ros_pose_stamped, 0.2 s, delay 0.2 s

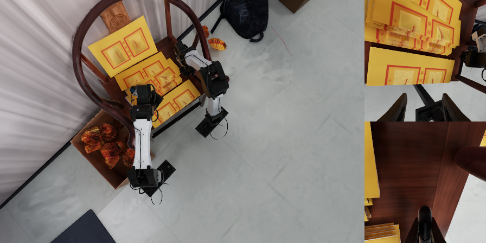R 297 -357 494, -3 -19 -98, -8 -98 20, 15. L 274 -64 664, 24 -42 -88, 3 -90 44, 50. Camera -18 50 1602, 12 -13 -98, -72 -69 0
right_pose: {position: {x: 0.2975, y: -0.3571, z: 0.4937}, orientation: {x: 0.994, y: -0.041, z: -0.011, w: 0.099}}
right_gripper: {position: 0.0154}
left_pose: {position: {x: 0.2744, y: -0.0639, z: 0.6644}, orientation: {x: 0.967, y: 0.041, z: 0.114, w: 0.222}}
left_gripper: {position: 0.0497}

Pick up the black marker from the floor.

right_pose: {position: {x: 0.2998, y: -0.3593, z: 0.4921}, orientation: {x: 0.994, y: -0.042, z: -0.008, w: 0.102}}
right_gripper: {position: 0.0000}
left_pose: {position: {x: 0.2709, y: -0.0603, z: 0.6580}, orientation: {x: 0.971, y: 0.041, z: 0.105, w: 0.213}}
left_gripper: {position: 0.0505}
